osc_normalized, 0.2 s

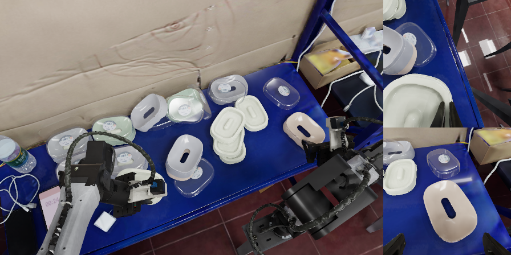R 172 -457 89, 81 -11 -57, -17 -99 -4, 92. L 184 78 125, -18 -54 -82, -95 31 0, 8. Camera -41 45 922, 42 -17 -89, -38 -93 0

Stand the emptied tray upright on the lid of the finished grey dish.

[0.001, 0.040, 0.042, 0.000, 0.077, 0.007, -1.00, 0.163, 0.067, -0.019, -0.007, -0.018, 0.090, 1.00]
